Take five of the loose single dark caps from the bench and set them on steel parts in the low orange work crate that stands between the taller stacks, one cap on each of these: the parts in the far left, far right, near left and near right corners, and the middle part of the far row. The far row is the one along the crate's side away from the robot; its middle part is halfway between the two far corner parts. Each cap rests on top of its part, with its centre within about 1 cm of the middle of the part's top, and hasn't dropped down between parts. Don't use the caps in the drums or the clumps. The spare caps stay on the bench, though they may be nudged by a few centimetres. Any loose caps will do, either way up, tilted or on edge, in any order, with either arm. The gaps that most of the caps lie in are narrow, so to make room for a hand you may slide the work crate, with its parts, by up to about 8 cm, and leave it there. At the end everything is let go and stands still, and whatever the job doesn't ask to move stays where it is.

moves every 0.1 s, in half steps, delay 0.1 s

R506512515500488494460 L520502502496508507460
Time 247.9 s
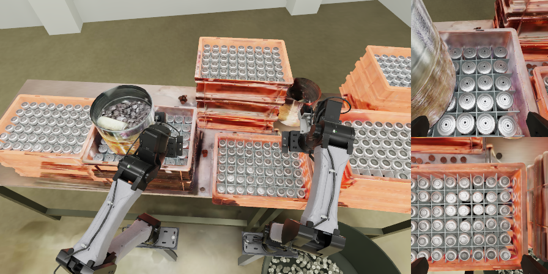C557 R577667350503589545600501493092 L464667359505556582600501494092

R511522531499476489460 L539502504489518513460
R517540545495460482460 L570508512484534522460
R521548557492446479479 L591510519480546529478
R526554563490434473488 L607518527479560533488
R529556566488426473500 L615526529476570534500
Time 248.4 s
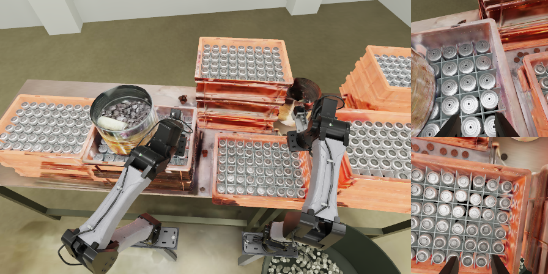C557 R579674356501592540599494511033 L475671363511565575597509477033

R528556568488420471500 L611530532476576534500
R531554567490418472500 L611532532477580532500
R532546569495416471500 L607538533478582535500
R534540570497416472500 L603544532478586535500
R536540571495414471500 L599550532478588535500
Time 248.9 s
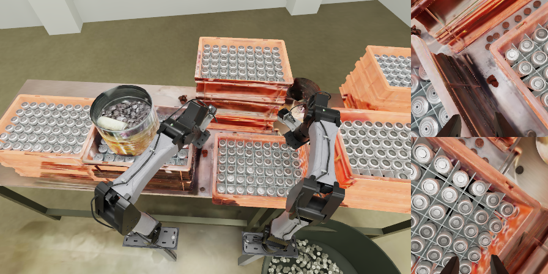C557 R584689368498596528582486555032 L496681373523581554575521437032

R538544569494414468500 L592554532478588535500
R541546568494416468500 L584562532480588536500
R540550566492416468500 L579566530480588536500
R537550567491420470500 L576574538482582534500
R535552566488424471500 L577580546486578531500
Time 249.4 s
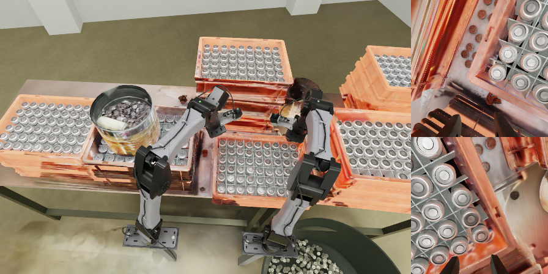C557 R591702382500598520539482590032 L516695388525592531527524407032

R533548559491438476500 L562584541490562524500
R524544554492448479500 L546582532492550518500
R513540538494464485500 L519570506489532515500
R506538527495476490500 L507556498489522509500
R501524515496484492500 L498536487487514506500
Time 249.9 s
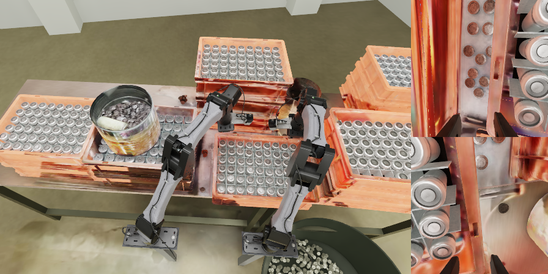C557 R595711391504599516512483598032 L525709399522594524501525403032

R501514509497490495500 L497522484491510503500
R501508503497494497500 L499518483491508503500
R500506500497494497500 L500518481489506503500
R499506497494496498500 L497518482489506503500
R499506497494496498500 L497516482489506503500
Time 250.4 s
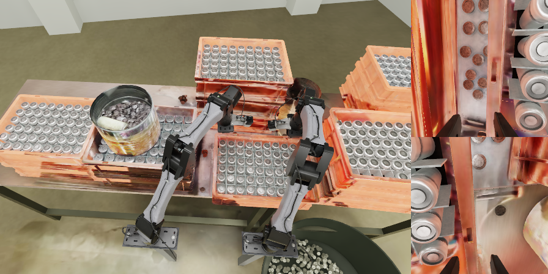C557 R595713393505598517508482598032 L525710399522595523498524403032

R499506497 L499516485491504503500
L500512487493502502500
L500504494
R499496497 L501496498
R497500495 L500494500
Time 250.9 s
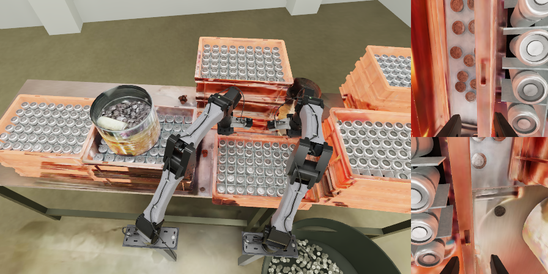C557 R596713394506598517506483598032 L525713397521596518496520402032

R498502493 L500494500
R496502492 L499494502
R497502495 L499494502
R497502495 L501494503
R499500497 L501494503
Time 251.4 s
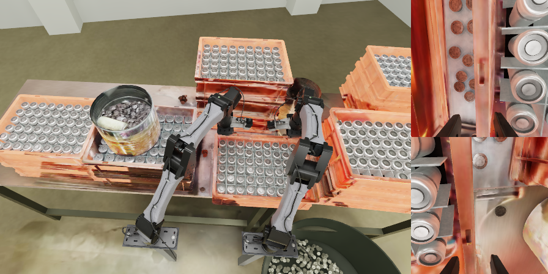C557 R595713393506599516506484598032 L525713397521596518495519402032

L501496503
L499496502
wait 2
R503512511504500499500 L504504506505502497500
R504522520505500497500 L511510510508502494500
R502534513503500499500 L504526501503502497500
R499548504500500500500 L501522498503502499500
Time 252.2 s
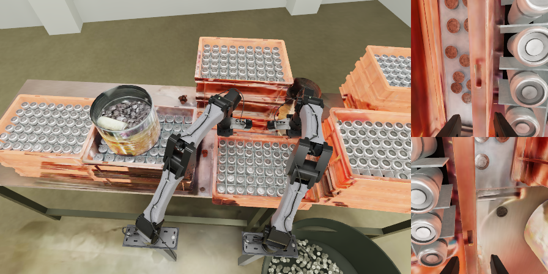C557 R595714393506599515506484599032 L525717396520597516495517402032

R501546515 L508502520508502494500
R505536535507500498500 L513490536514502490500
R506528533509500497500 L508496526511502493500
R506522521509500497500 L510506514508502494500
R503512503507502498500 L505510504506500496500
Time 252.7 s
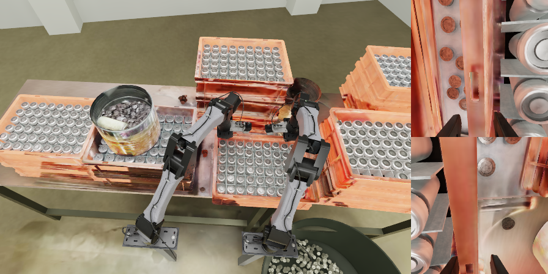C557 R595722394505599513506487599032 L525721397521596517494518402032

R502514486 L502514494
R503502490507502498500
R506490496509502497500 L500486494
R503482490 L498484493
R503480490 L496484492
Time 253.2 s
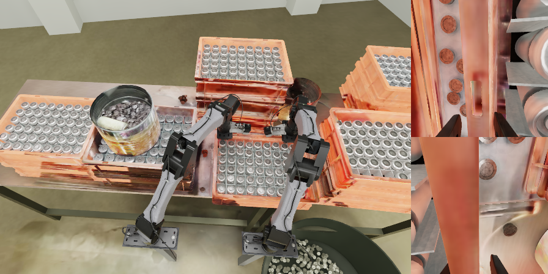C557 R595726394505599514506486599032 L526724398521596518494520402032

R503480490 L496484492
R504480489 L496484492
R503482490 L498486493
R501486492 L497488495
R501494496 L499492497
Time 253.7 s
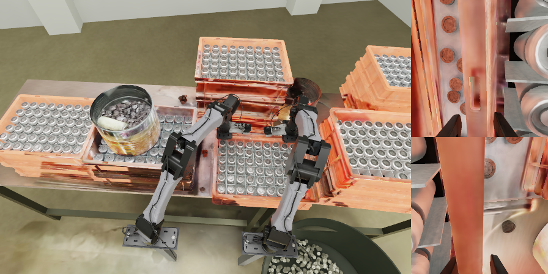C557 R595724394506599516506484598032 L525723398522596519494521402032

L500496500
hold
hold
R495512450478500503494 L495512456482504505494
R489524399456502507494 L491526413465506512494
R480526338429502512500 L482534357441510519500
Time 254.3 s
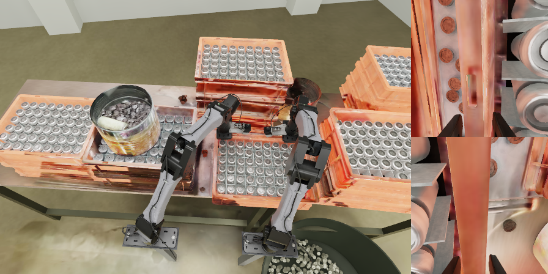C557 R594724393506599515506484599027 L525723397522596518494520402028

R470528276400502518500 L473544306418512526500
R467528255393502519500 L469546288413514528500
R465526236384502521500 L463548271408514531500
R461524226386502521500 L461548260408514531500
R460526217386502521500 L459548253408514531500
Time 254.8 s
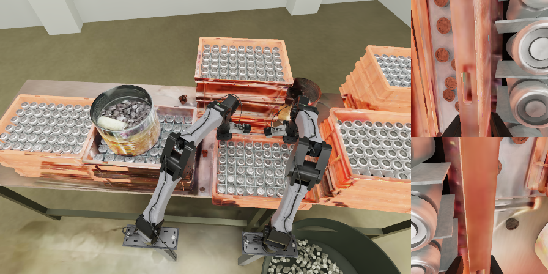C557 R594723391506599515506485599025 L525722395523596517494518402025

R461526209386502521500 L458550248410512531500
R462526205388502522500 L459552247410512531500
R461530209385502523500 L460552251412512532500
R460532217387502524500 L459556259414512531500
R460532224389500523500 L458556267416512531500
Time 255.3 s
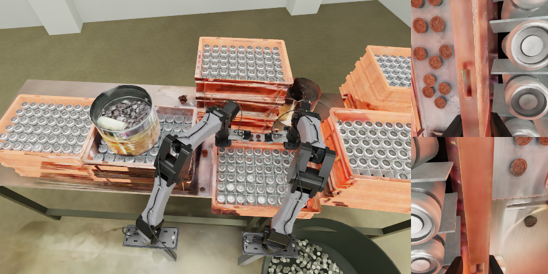C557 R593722381506599513506487599025 L523721384523596514494515401025

R459534226391500523500 L458556269419512530500
R458534231391500523500 L457558278418512532500
R458534236391500523500 L458556282420512531500
R458532248391500525500 L458556295420512533500
R459534259391500523500 L459556304420512533500
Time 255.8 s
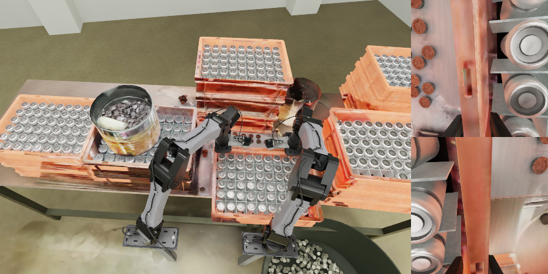C557 R593722374506599512507487599025 L523720377523596513493515401025

R473536339425500517500 L474550374446508524500
R486538413458500512500 L489542437472504514500
R497524472485498506500 L498526487493500508500
R506514527510496501500 L510510535515496501500
R505514525508498501500 L510512533515498501500
R505512523508498501500 L510512528512498502500
R506512521506498500500 L507514523510498503500
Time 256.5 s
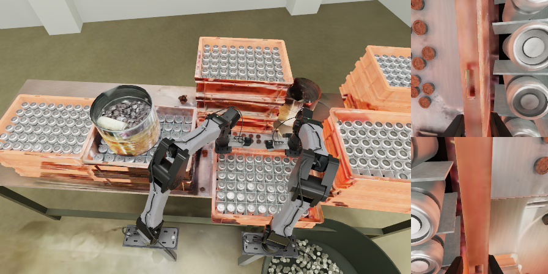C557 R593722374507599513506487599025 L523720377524596514494516401025

R506512519 L506514521510498503500
R506510519 L506514521508498502500
R505510518 L506514521508498502500
R503510516 L505516516505500504500
R503512511 L504516512
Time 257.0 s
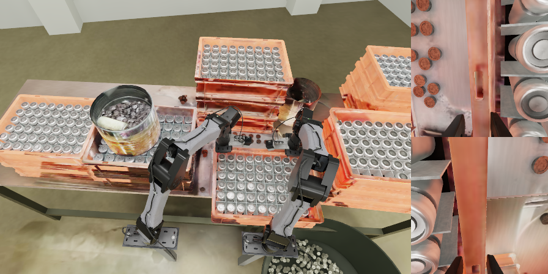C557 R593722374507599514506485599025 L524720379524596516495518402025

R500512506 L503516509
R499512504 L503514509
R497510503 L501510509
R497506503 L501502509
R497500503 L501498509
